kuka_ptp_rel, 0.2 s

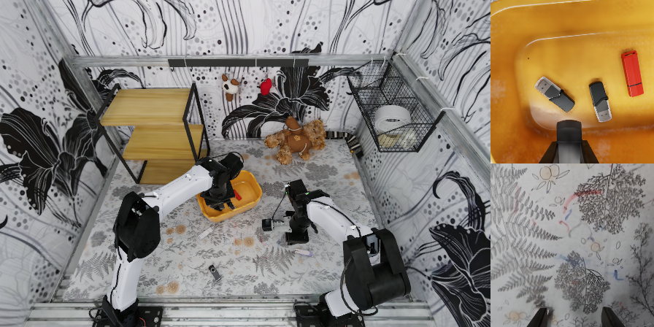R joints 16 88 54 -53 -11 -73, 237 -202 52, 0 20 -98, 100 -1 0, 44. L joints -38 124 108 -67 -7 -59, 364 41 82, 19 5 -98, 34 -94 1, 18. Camera -111 -72 883, 63 2 -78, 0 -100 -3

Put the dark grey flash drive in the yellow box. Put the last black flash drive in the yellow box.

R: GRIP(44.1)
L: PTP_REL {A1 -0.08, A2 2.45, A3 -1.61, A4 4.02, A5 -0.02, A6 -1.26}
L: GRIP(5.8)
